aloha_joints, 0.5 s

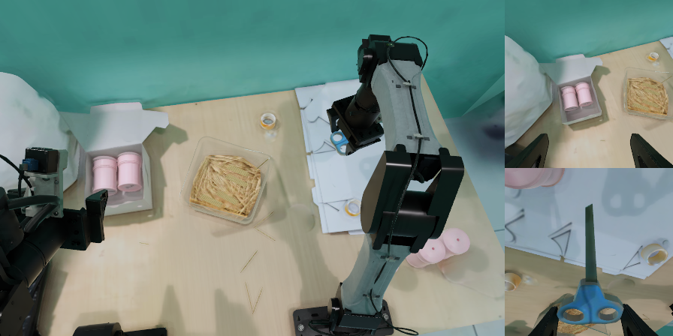R joints -12 115 103 -82 -7 59, 361 -285 136, -6 14 -99, -95 -32 1, 59. L joints -1 46 65 -58 7 10, 235 204 308, 77 -14 -62, -22 -97 -5, 81. Camera 14 -44 849, 39 -5 -92, -12 -99 0
[-0.021, 0.804, 1.134, -1.012, 0.123, 0.169, 0.88, -0.203, 2.009, 1.789, -1.435, -0.125, 1.035, 0.64]

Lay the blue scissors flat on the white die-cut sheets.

[-0.019, 0.816, 1.113, -1.010, 0.114, 0.182, 0.89, -0.274, 2.014, 1.414, -1.041, -0.126, 1.098, 0.59]
